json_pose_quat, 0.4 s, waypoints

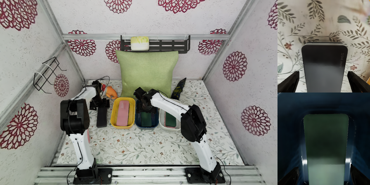R 374 4 66, 22 0 -97, -2 -100 -1, 85. L 422 336 32, 8 2 -100, 14 -99 0, 85. Camera -57 58 793, 64 0 -77, -1 -100 0
{"right": {"position": [0.374, 0.004, 0.066], "rotation": [0.003, -0.994, 0.011, -0.112], "gripper": 0.085}, "left": {"position": [0.422, 0.336, 0.032], "rotation": [0.005, -0.997, -0.070, -0.041], "gripper": 0.085}}

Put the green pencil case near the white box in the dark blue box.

{"right": {"position": [0.345, -0.115, 0.132], "rotation": [-0.005, -0.988, 0.009, -0.155], "gripper": 0.086}, "left": {"position": [0.420, 0.336, 0.013], "rotation": [0.005, -0.997, -0.074, -0.037], "gripper": 0.086}}
